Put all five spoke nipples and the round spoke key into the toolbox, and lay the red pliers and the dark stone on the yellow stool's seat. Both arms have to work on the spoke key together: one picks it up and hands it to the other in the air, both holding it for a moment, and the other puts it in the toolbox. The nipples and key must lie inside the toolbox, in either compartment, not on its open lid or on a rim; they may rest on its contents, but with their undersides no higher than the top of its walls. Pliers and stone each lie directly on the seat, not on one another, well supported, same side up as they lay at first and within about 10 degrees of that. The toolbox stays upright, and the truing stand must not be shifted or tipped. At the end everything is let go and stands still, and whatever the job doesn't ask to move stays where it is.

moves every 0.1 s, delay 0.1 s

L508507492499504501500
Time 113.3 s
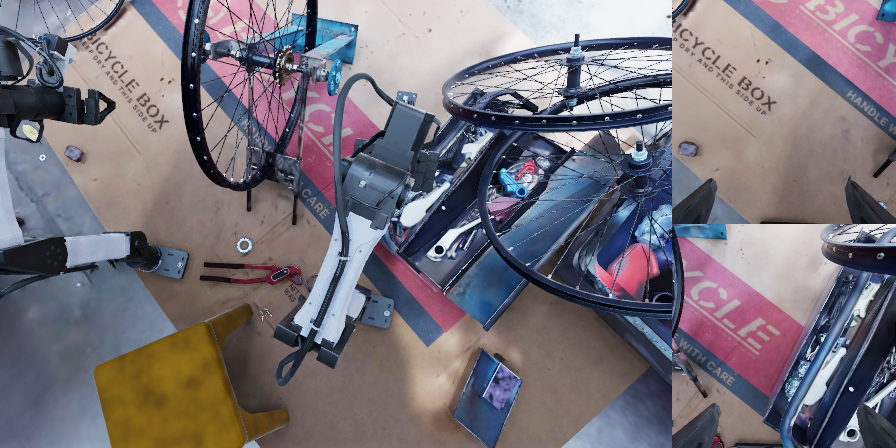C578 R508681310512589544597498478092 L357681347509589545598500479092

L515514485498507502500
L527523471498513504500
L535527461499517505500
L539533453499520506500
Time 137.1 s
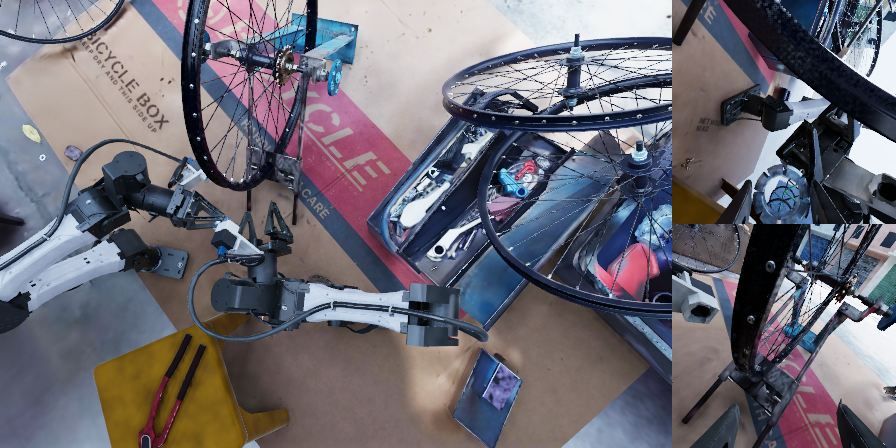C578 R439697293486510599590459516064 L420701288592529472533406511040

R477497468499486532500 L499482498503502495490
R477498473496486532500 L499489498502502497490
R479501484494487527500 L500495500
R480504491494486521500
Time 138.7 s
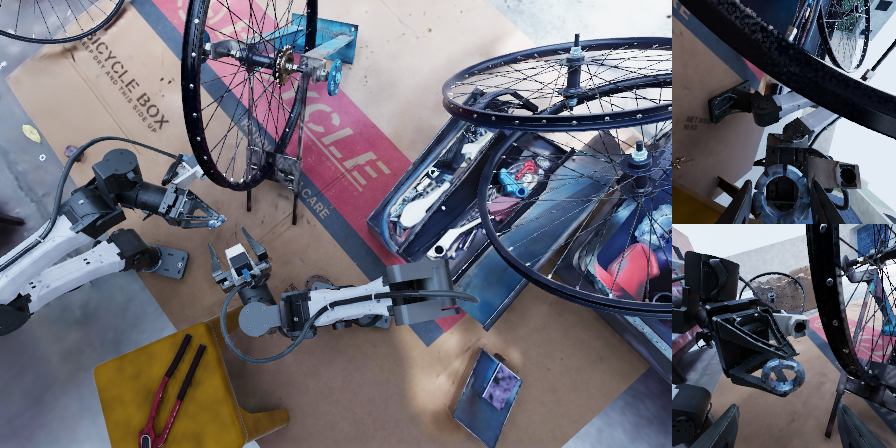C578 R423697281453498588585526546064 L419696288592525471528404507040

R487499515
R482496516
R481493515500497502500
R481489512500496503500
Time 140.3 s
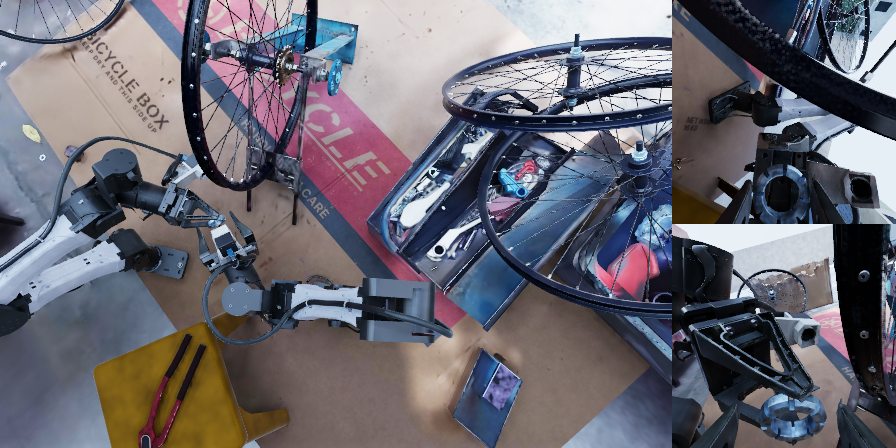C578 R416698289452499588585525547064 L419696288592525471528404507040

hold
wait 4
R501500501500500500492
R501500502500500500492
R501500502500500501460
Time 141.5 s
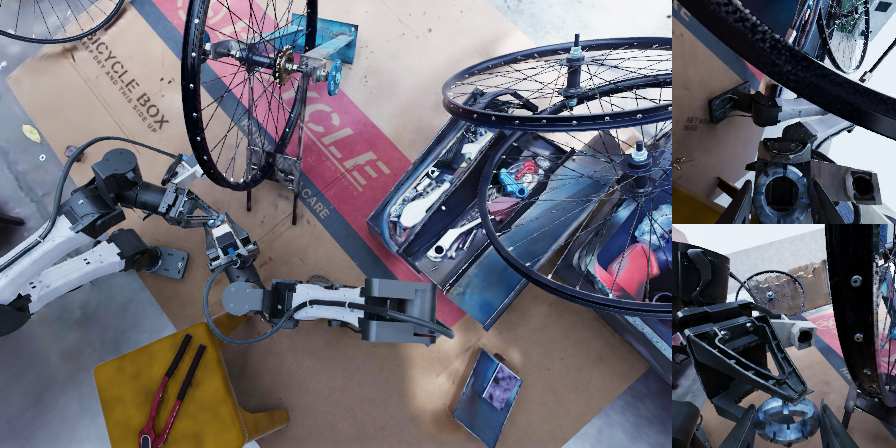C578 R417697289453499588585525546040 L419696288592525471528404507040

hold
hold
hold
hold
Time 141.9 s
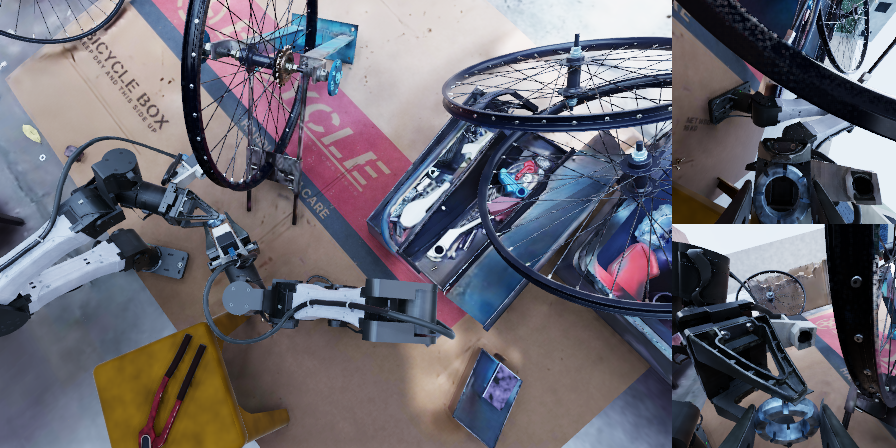C578 R417697290453499588585525546040 L419695288593525471528404507040

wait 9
L500501499500500500525
L500501499500500500525
L500501500500500500521
R502502501
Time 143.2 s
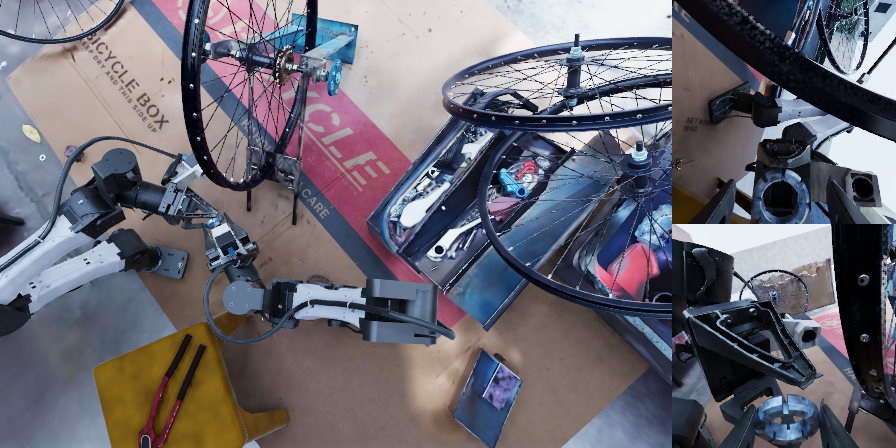C578 R416697289451499587584526548040 L420695288593525472528404507063

R503501502
R503501502
R502501501 L491499502
R502501501 L483497505
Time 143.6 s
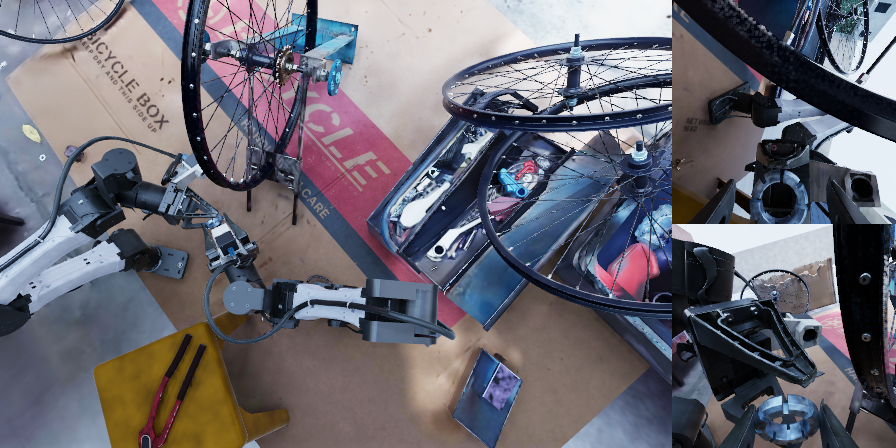C578 R416697289450498587584526548040 L419696288592525471528404508063

R502501501 L476493512503499500500
R501501501 L473483517510499496500
R507501501502504495490 L472484527519498496500
R513501501503507490490 L472489536525497498500
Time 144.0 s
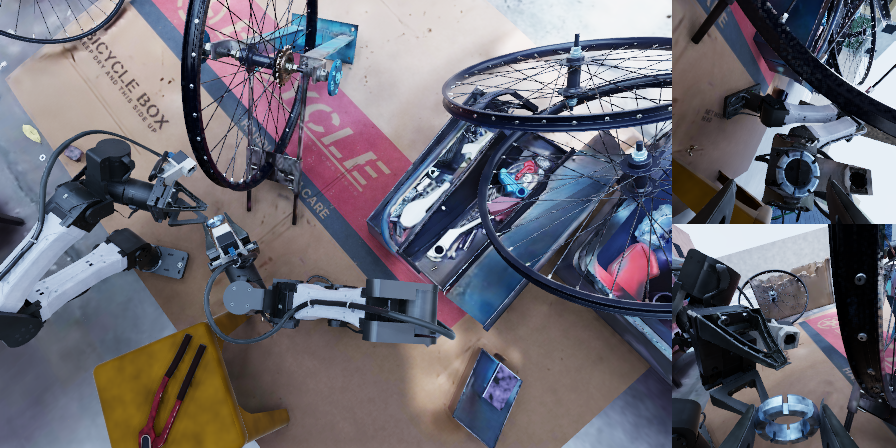C578 R417697289452499588585526547040 L410697293592531476535408517063

R525500506504512480490 L471498546533494501500
R534498510505516474490 L469504552539493504500
R542489518504520473490 L463511551539492510500
R546482525504522473490 L458516549536491515500
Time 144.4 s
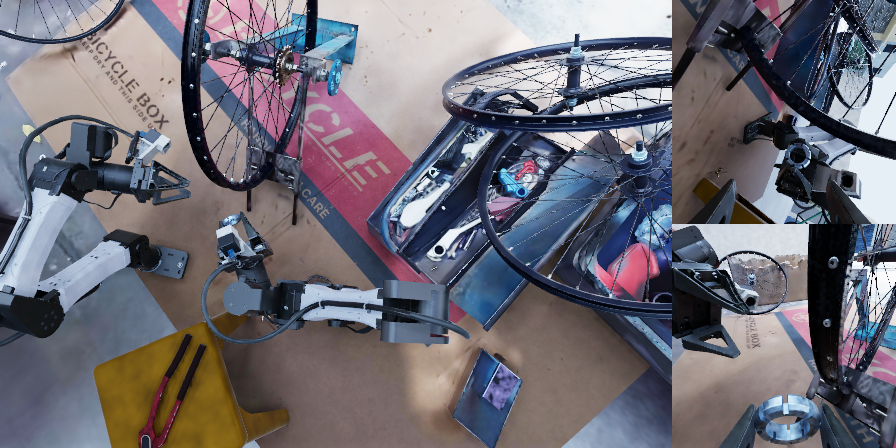C578 R425702291463508593593500537040 L400699307592539495539408503063

R551479530501524473490 L451519544532492519507
R553480531498523472490 L447520540528493522507
R553480530494521474490 L443520536525495524506
R553481528491519475490 L440520532523496525500
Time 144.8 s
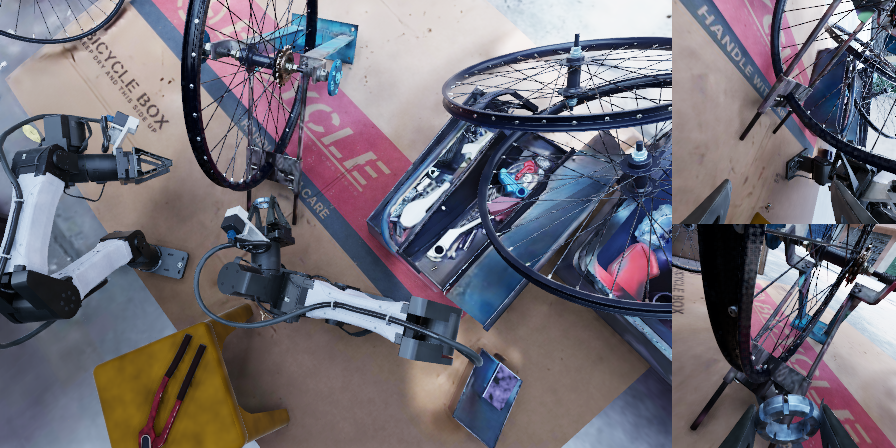C578 R444702301494519598592462513040 L385705321583552519555417487070

R551482524485516476490 L438520528519497525500
R548485521480513476490 L437519525516499525500
R547486516476510479490 L435518522513500525505
R548490512472507480490 L434517520511501525505
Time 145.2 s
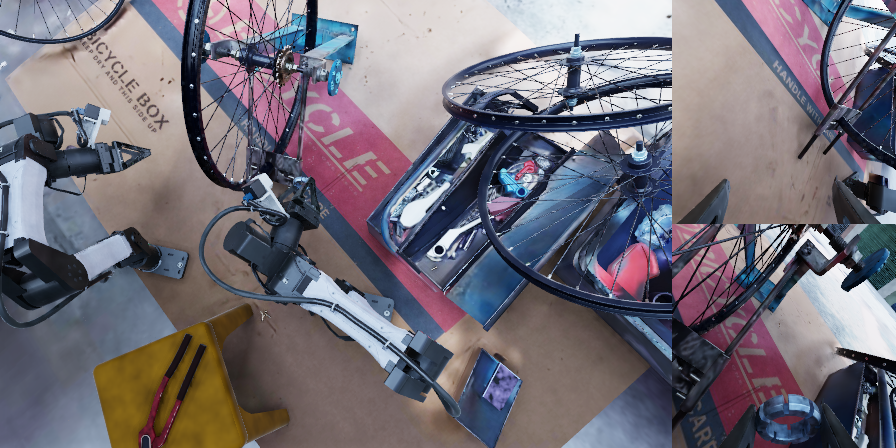C578 R465699308526534590577436502040 L365712331567565535573435480073

R551490504469505484490 L433517518510502525505
R551490498466503486490 L432516516508502525500
R552490489464501491490 L432516513505503523500
R553491483463499494490 L431516512503503523500
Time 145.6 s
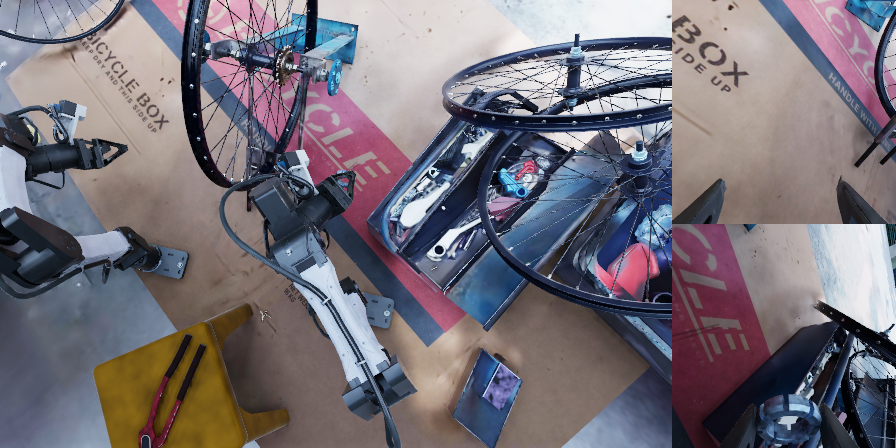C578 R487698308548557566564425518040 L344718338550575543586455477079

R553494472462497500490 L430517510502504522500
R552496464462496505490 L431518508500505521500
R547501457466494511490 L431519507498506520500
R542506453470492515490 L431520506497506520500
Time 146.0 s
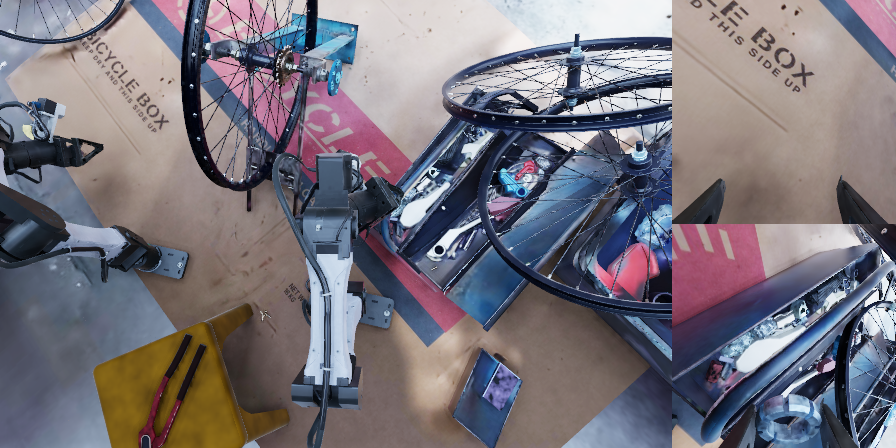C578 R510697295554579529568438540040 L322724342535583544593474475079

R537512449475490521490 L434522505496507519500
R535516449479489525490 L437524504494507517500
R529523455487488530490 L444526503493507515500
R525529462494487532490 L450527503493507514500
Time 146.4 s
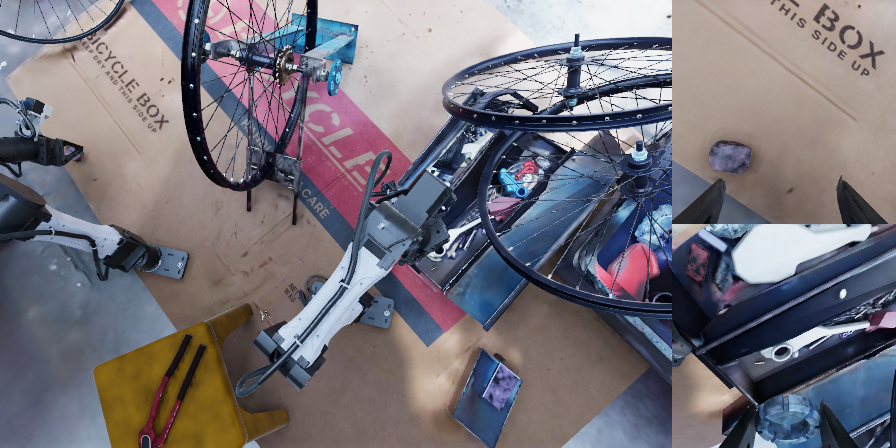C578 R526704273535594498583470547040 L302732345522589539595489470079

R514532480501487525490 L464525501493507512500
R505531496506487517490 L474523501493506510500
R497529505507489509490 L484515499495504506500
R495529506505493507490 L490507499496503504500
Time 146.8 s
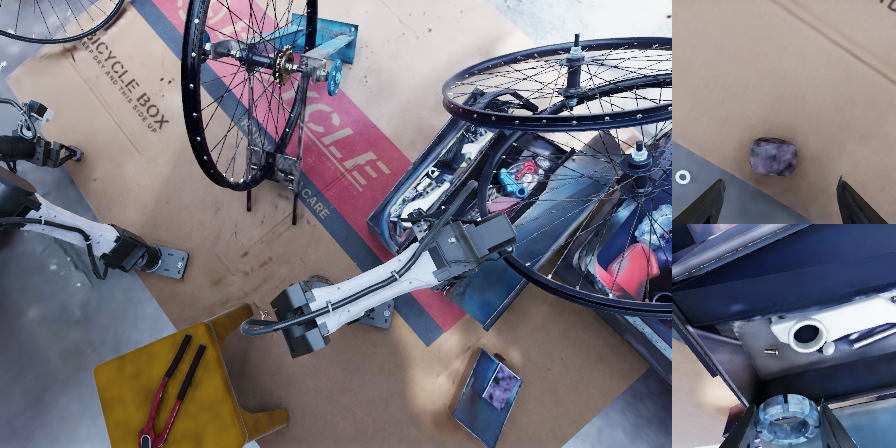C578 R533715263512599495585493552040 L292740347515593533593497465079

R495518505503495505490 L493502499498502502500
R496509504502497504490 L494500500
R497503503503498502514 L496502500
R497502503503498502508 L497502499
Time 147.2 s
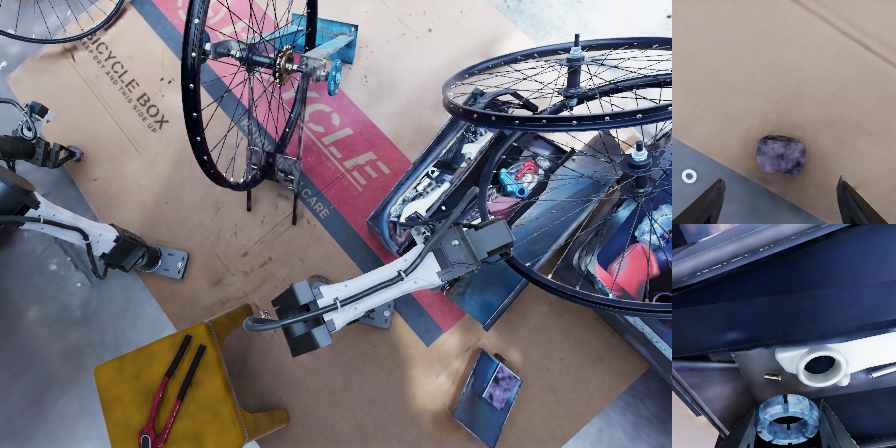C578 R532720264509600496583494555040 L290740347513594531593499463079

R497502503502498503506 L498502499
R495502501502499503500
R496501501501499503500
R497501501
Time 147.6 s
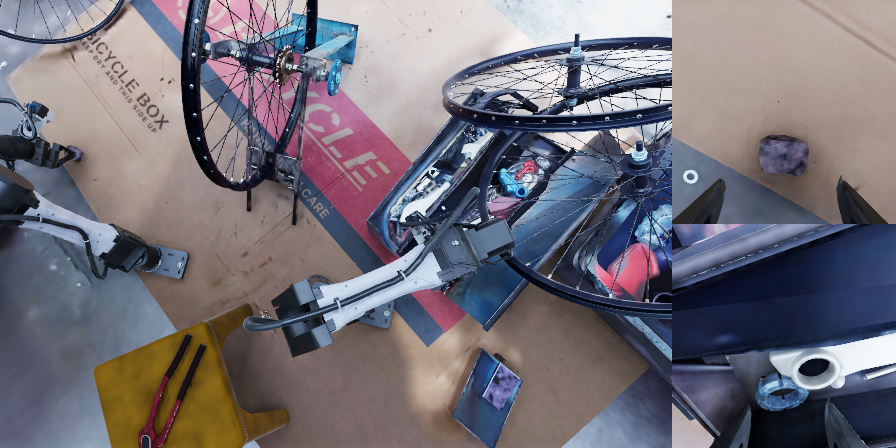C578 R533721265509600498583493556048 L290741347513594530593499462079

R498501501
hold
hold
hold
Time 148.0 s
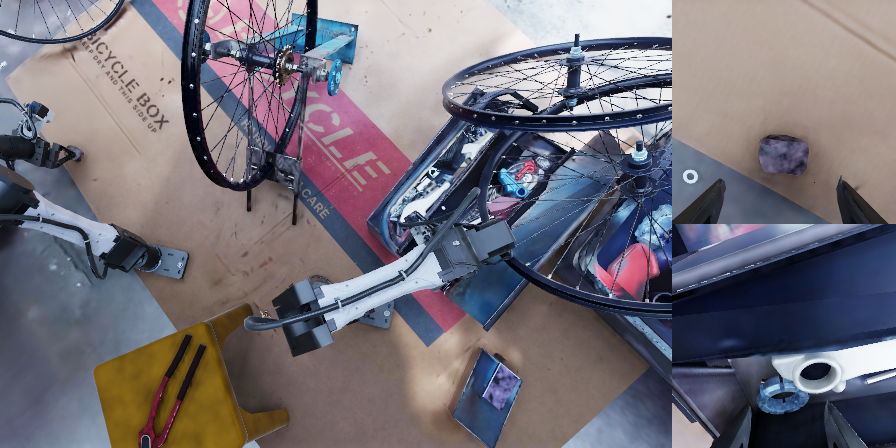C578 R532721265508600499582494557047 L290741347513594530593499462079

hold
hold
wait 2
R500487499 L500508501500501500500
R500475499 L501515502500502500500
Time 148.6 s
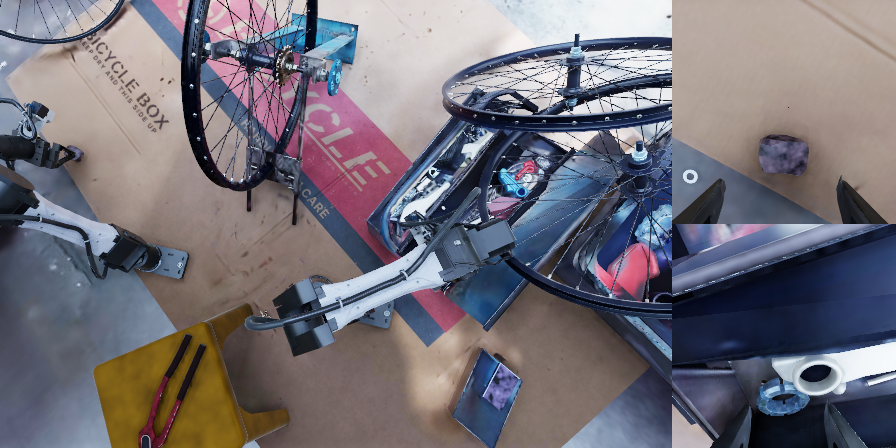C578 R532721265507600499582495557047 L290741347514594530593499462079

R493460507505493497500 L502523503500504500500
R488451514511486494500 L506529502499505499500
R473453532517477492500 L511531500498505498500
R460456550522469492500 L513530499498505498500
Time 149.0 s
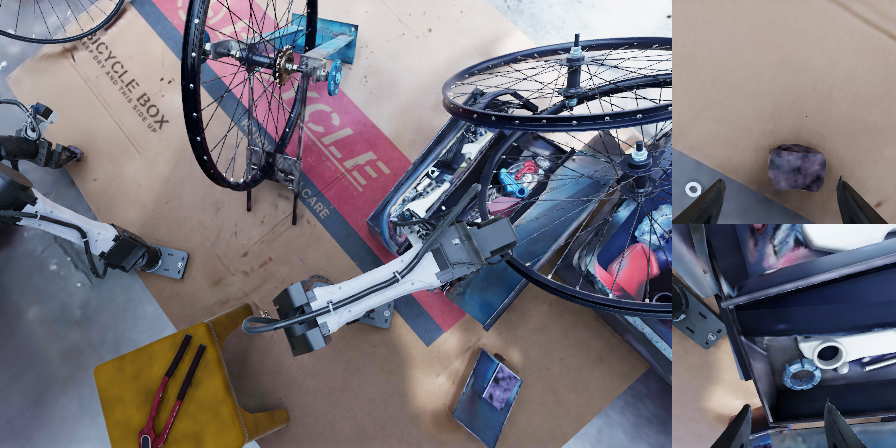C578 R526711266502600502579497561047 L287746348512594531592501460079

R445467557522464496493 L511520498499504498500
R439475556520464500493 L511513498499503498500
R432490545515464506489 L510508498
R428501534510465510492 L510507498
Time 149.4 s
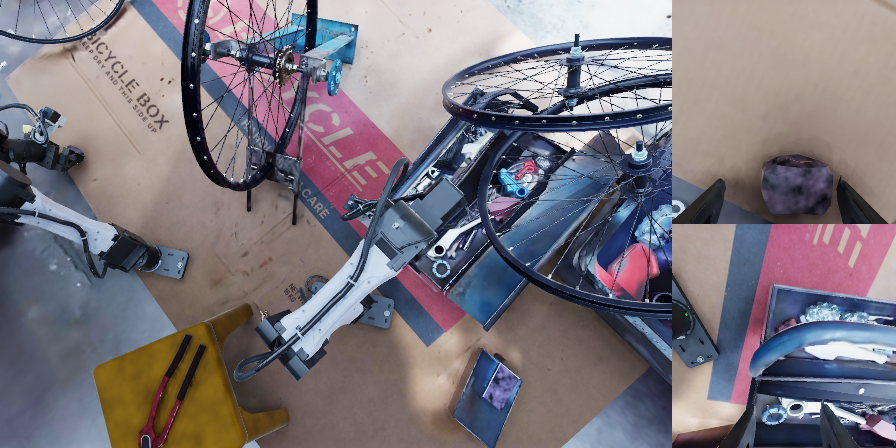C578 R507702283498598520547483586039 L288751348513594530591501458079

R426519516504466514490 L510507498499502498460
R426532503499467517493 L510507498499502498460
R429538492496468519491 L507505499499501499460
R430539486495469519494 L506504499499501499460
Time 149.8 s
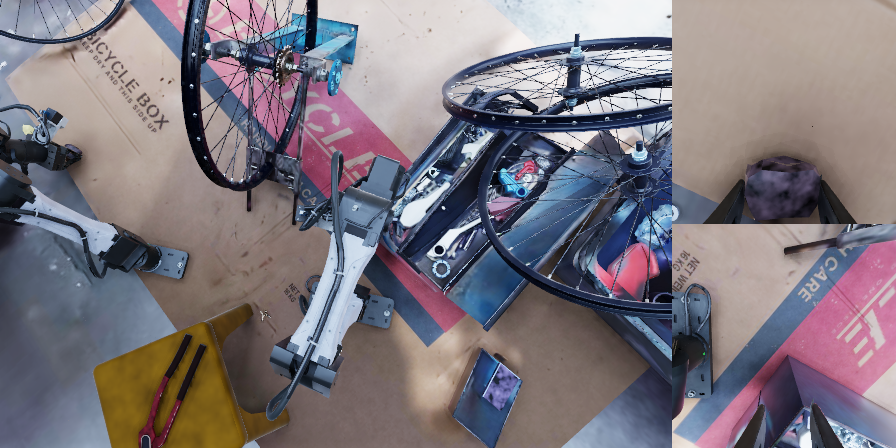C578 R483710286475596512511491599026 L289752348514594530591500458050

R431540478495469520491 L506504499499501499460
R432539472494470521493 L506504499499501499460
R435537465492471522495 L506504499
R436536459490472523500 L506504499
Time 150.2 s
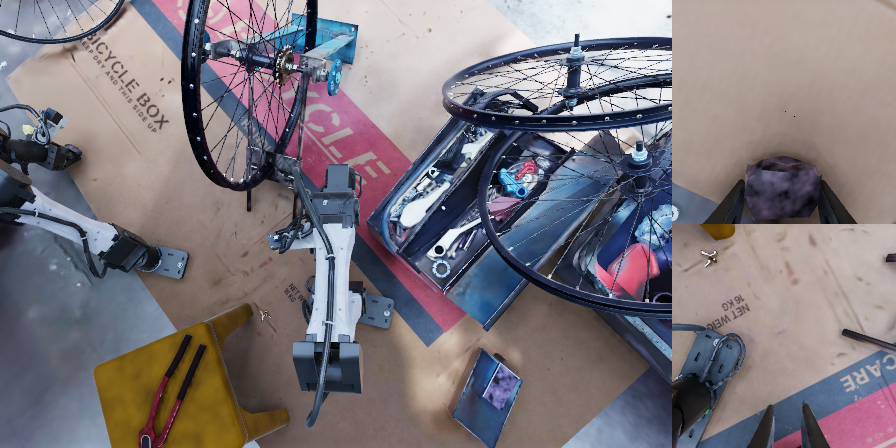C578 R461726278457590488475501597016 L289752348514594530591500458050

R441535452487473523500 L506504499
R445533445485474523500 L506504499
R452530443484476522500 L506504499
R458526442483478521500 L506504499
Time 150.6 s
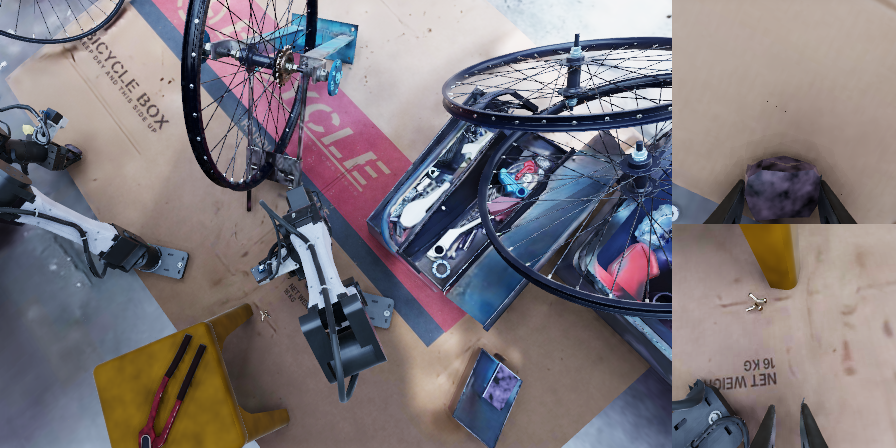C578 R442741262450577460442504581015 L289752348514594530591500458050

R468517452485484517500 L506504499
R476510462487488513500 L506504499
R484502479491495509500 L506504499
R491498489494498506500 L506504499
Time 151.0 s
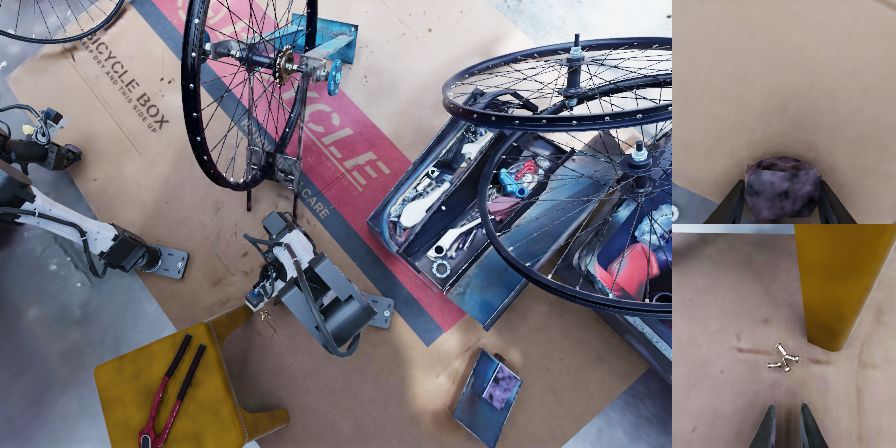C578 R433749247451563440425505566015 L289752348514594530591500458050

R494495496497500505500 L506504499
R495496498499500505500 L506504499
R495497499500500504500 L506504499
R495498499500500504500 L506504499
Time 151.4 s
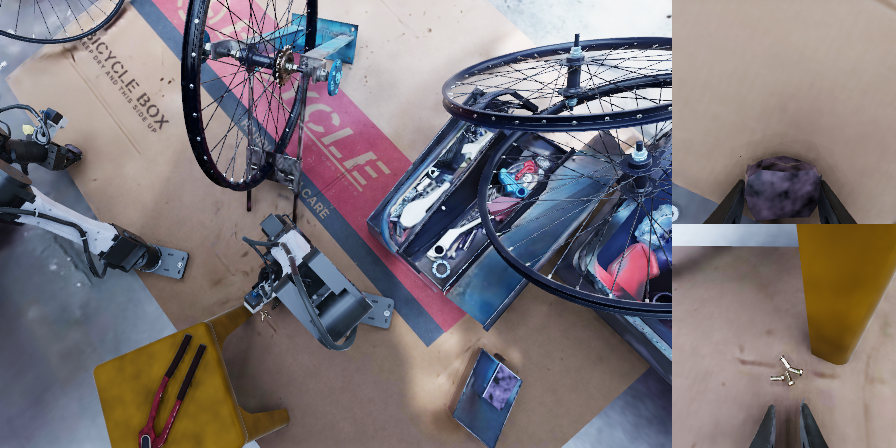C578 R432749246450560437425506566015 L289752348514594530591500458050

R497498499 L506504499
R498499499 L506504499
L506504499
L506504499
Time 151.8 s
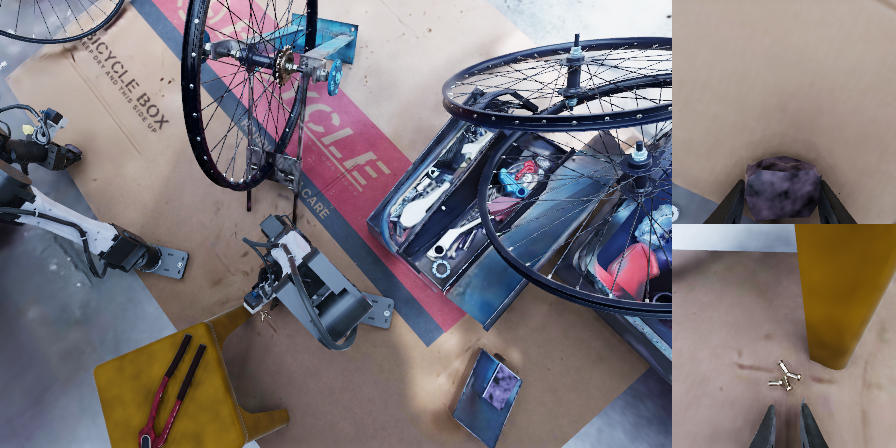C578 R431749245448558437425504566015 L289752348514594530591500458050

L506504499
L506504499
L506504499
R497504497501496501500 L506504499
R494509493501493501500 L506504499
R495512491500492500500 L506504499
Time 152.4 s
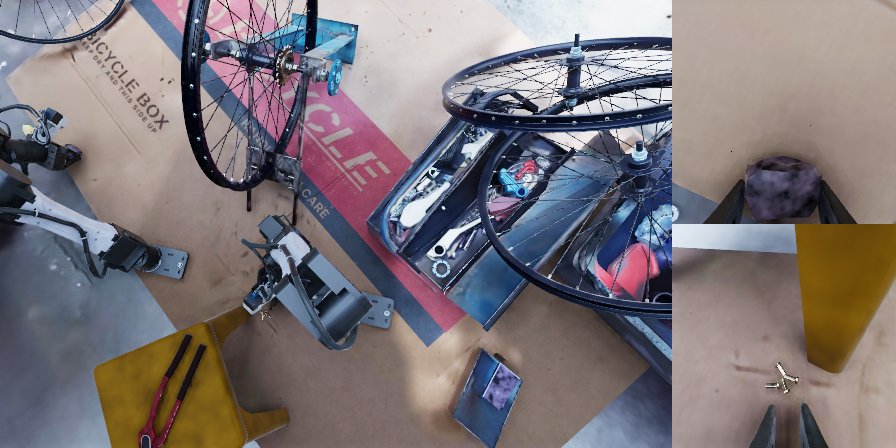C578 R430749245449558437423501564015 L289752348514594530591500458050

R497513491499494499500 L506504499
R497510493500495499500 L506504499
R498508493500495499500 L506504499
R500505495499497499500 L506504499
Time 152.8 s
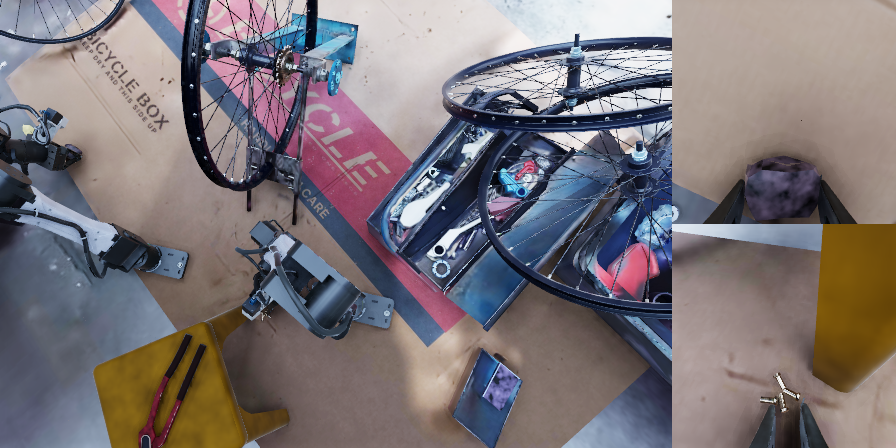C578 R428753242453558434418499557015 L289752348514594530591500458050

R501504498 L506504499
R502504499 L506504499
R502504500 L506504499
R502504500 L506504499
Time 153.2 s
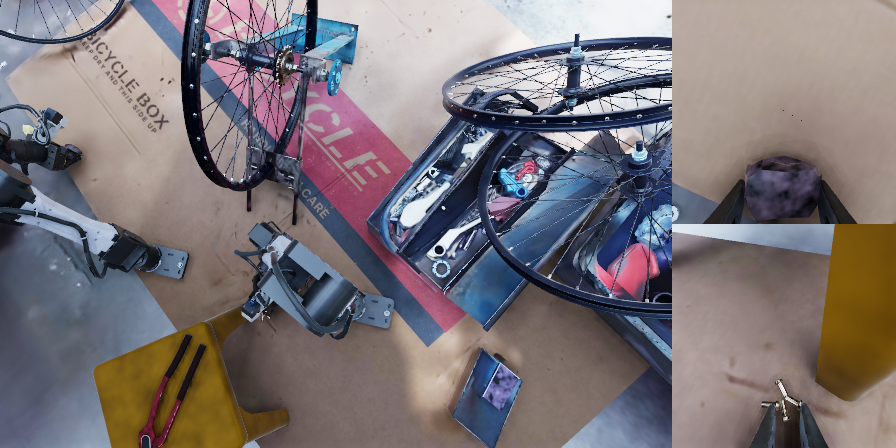C578 R428753242453557433417499556015 L289752348514594530591500458050

R502504500 L506504499
R502504500 L506504499
R502504501 L506504499
R502504501 L506504499
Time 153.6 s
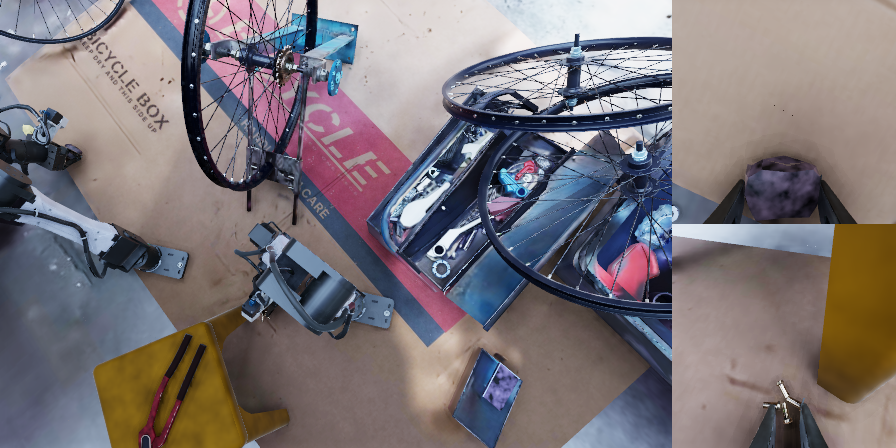C578 R428753241453556432417500556015 L289752348514594530591500458050

R502504502 L506504499
R502503502 L506504499
R501503502 L506504499
R501503502 L506504499
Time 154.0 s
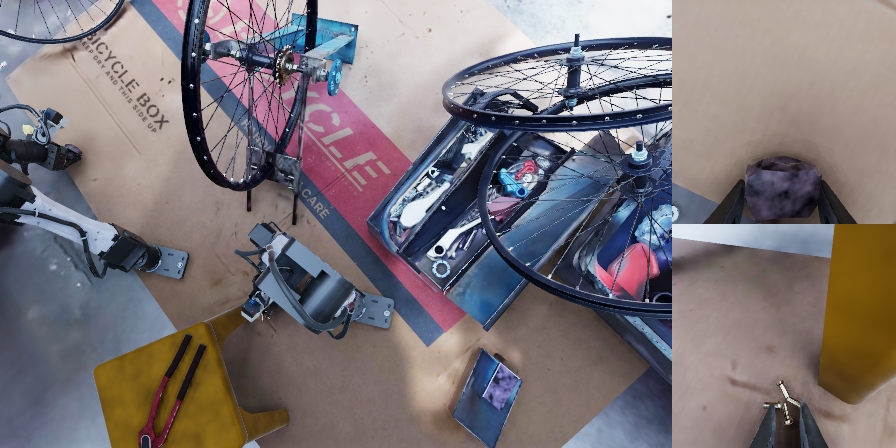C578 R428753241453556431417501556014 L289752348514594530591500458050

R501503502 L506504499
R501503502 L506504499
R501502502 L506504499
R501502502 L506504499
R501503502 L506504499
R501502503 L506504499
R502501503 L506504499
R502502503 L506504499
R501502503 L506504499
R501502503502500498495 L506504499
R501503503502500498495 L506504499
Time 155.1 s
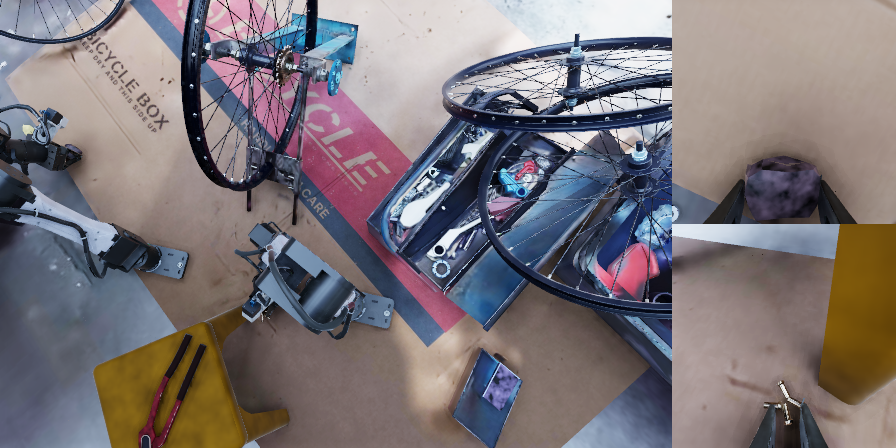C578 R428753241454556431417500556013 L289752348514594530591500458050

R501503504502500499495 L506504499
R500503504502500499495 L506504499
R499503504503500500495 L506504499
R499503505503500500495 L506504499
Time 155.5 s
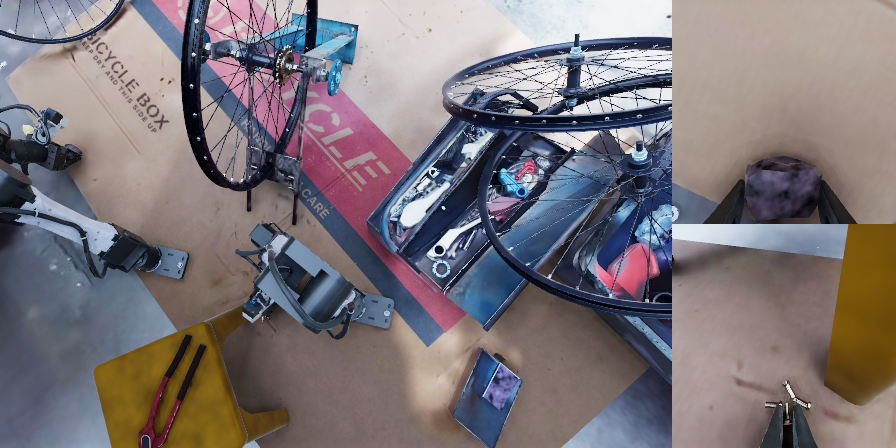C578 R429753240454555430417502556005 L289752348514594530591500458050

R501498507503502500500 L506504499
R502492509504504500500 L506504499
R502488511504505501506 L506504499
R501483510503506502500 L506504499
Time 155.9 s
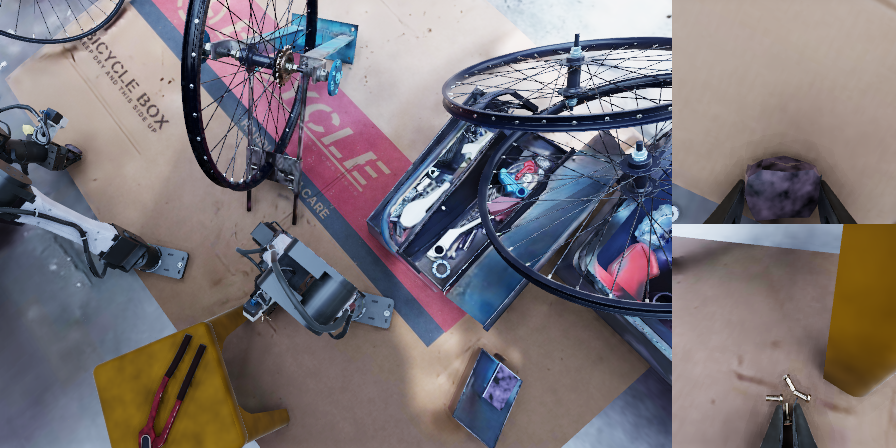C578 R430753242454558433418502557005 L289752348514594530591500458050

R498484506500505504500 L506504499
R493485503499503506500 L506504499
R492487500497502506500 L506504499
R492486499496502506500 L506504499
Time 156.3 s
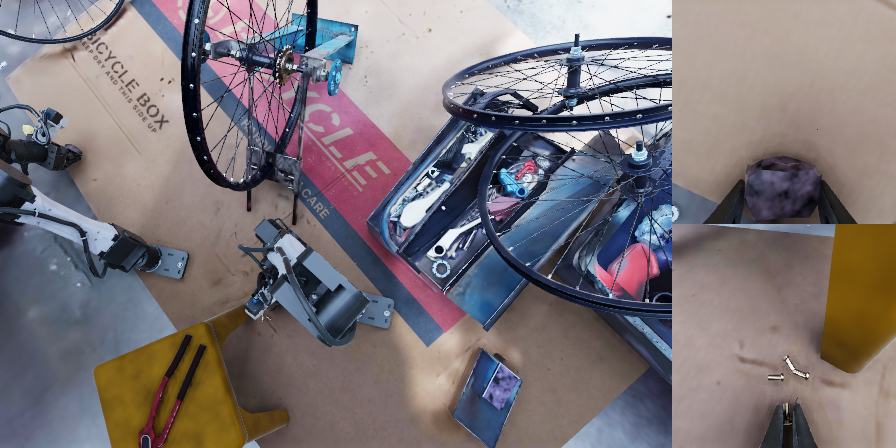C578 R432752244454563437420501560005 L289752348514594530591500458050

R492486498496502507500 L506504499
R492486498496502507500 L506504499
R492487498495502506500 L506504499
R494489497495502505500 L506504499
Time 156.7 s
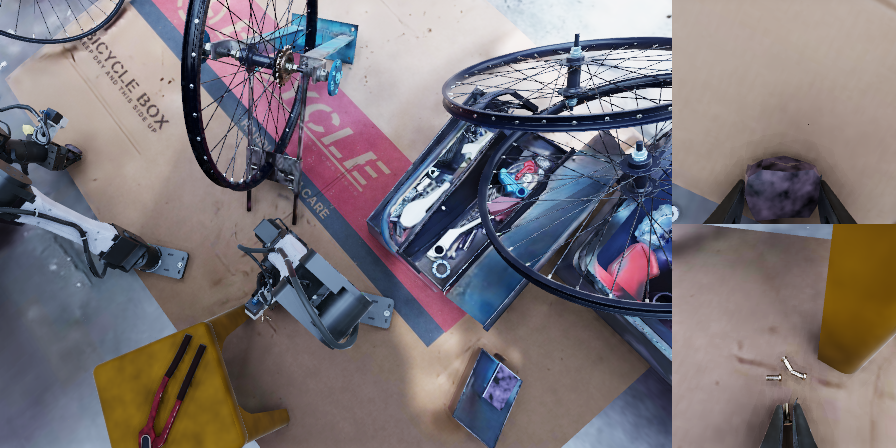C578 R431751244453563438420500560005 L289752348514594530591500458050

R495492498496501504500 L506504499
R496494499498501503500 L506504499
R498497500 L506504499
R499498501 L506504499
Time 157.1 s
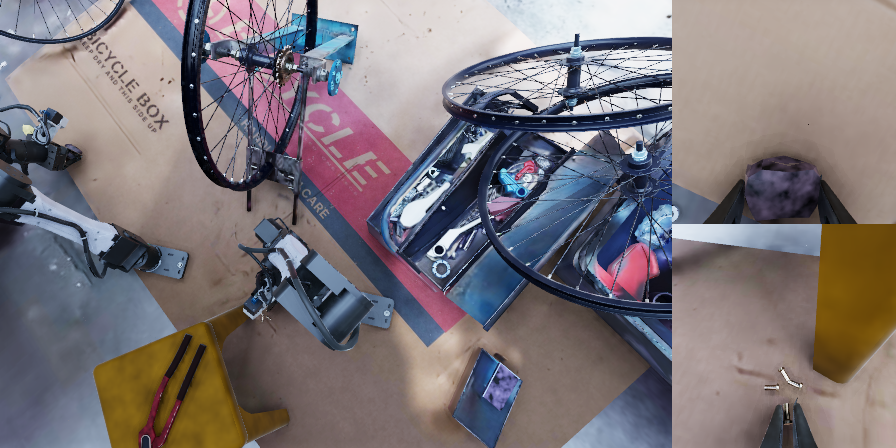C578 R430749244450558436421499561005 L289752348514594530591500458050

L506504499
L506504499
L506504499
R502496505501503497500 L506492499
R505491509502506495500 L506481499
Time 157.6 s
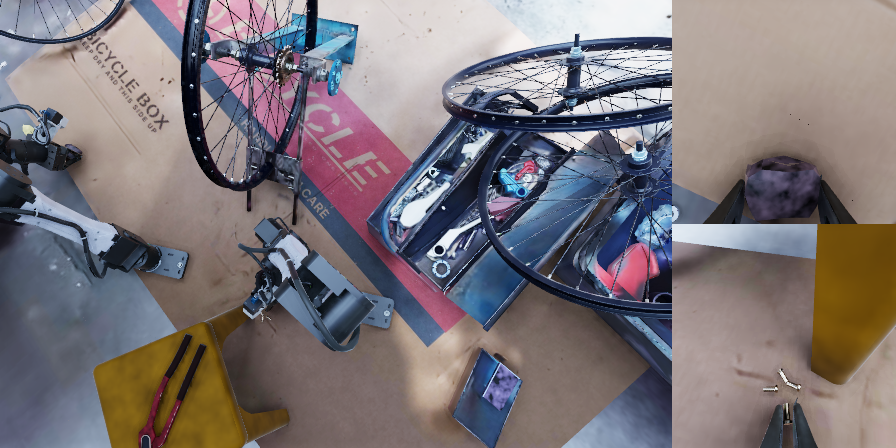C578 R430748244450558436421499561005 L289752348514594530591500458050

R509486518505510493500 L521472495498506500490
R512485523506512491500 L532462493499510503490
R515485530508514489500 L545455489500516507490
R519485534509515486500 L558455482499520508490
